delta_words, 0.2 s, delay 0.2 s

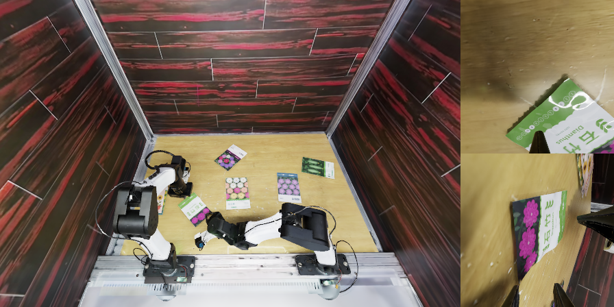R -108 847 310, -57 55 60, -40 -83 39, 32. L -235 848 418, 3 100 6, 100 -3 -9, 0. Camera 892, -1 78 63, 100 2 0

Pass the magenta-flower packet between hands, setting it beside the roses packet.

R right 0 tipaway 0 open 2 L left 4 down 1 tipaway 1 ccw 1 tipleft 1
